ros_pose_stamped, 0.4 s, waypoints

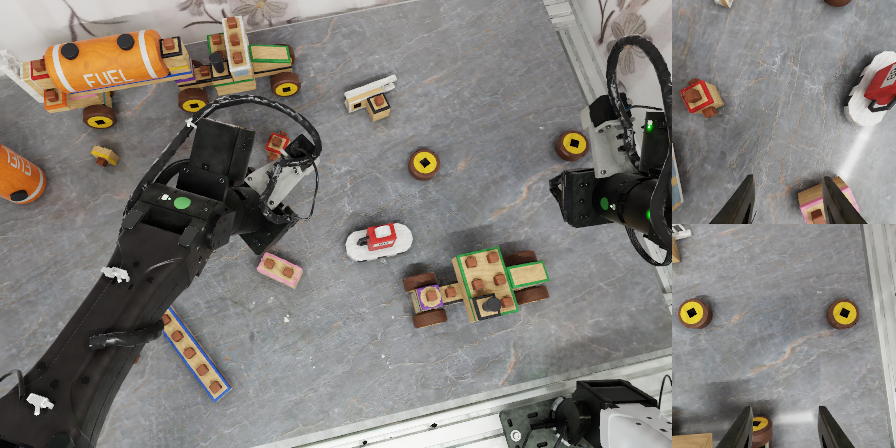R 309 -354 155, 50 -4 -87, -7 -100 0, 47. L 378 40 107, 22 -41 -88, -87 -48 1, 50. Camera 162 7 759, 26 -6 -96, -22 -98 0
right_pose: {position: {x: 0.3091, y: -0.3542, z: 0.1553}, orientation: {x: 0.965, y: -0.035, z: 0.259, w: 0.011}}
right_gripper: {position: 0.0465}
left_pose: {position: {x: 0.3782, y: 0.0398, z: 0.1067}, orientation: {x: 0.837, y: -0.492, z: 0.205, w: 0.126}}
left_gripper: {position: 0.0498}

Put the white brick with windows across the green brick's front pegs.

right_pose: {position: {x: 0.3093, y: -0.3543, z: 0.1555}, orientation: {x: 0.965, y: -0.035, z: 0.259, w: 0.011}}
right_gripper: {position: 0.0474}
left_pose: {position: {x: 0.4897, y: 0.1593, z: 0.0808}, orientation: {x: 0.885, y: -0.390, z: 0.233, w: 0.102}}
left_gripper: {position: 0.0506}
